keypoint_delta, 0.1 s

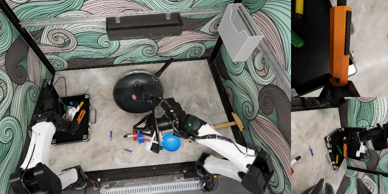R -48 716 268, -91 40 -7, -41 -91 12, 42. L -385 836 332, 9 96 28, 97 -2 -24, 22. Camera 968, -2 86 52, 100 3 0

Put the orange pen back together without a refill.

R500500500498496501502504499 L484533509476500508518498497
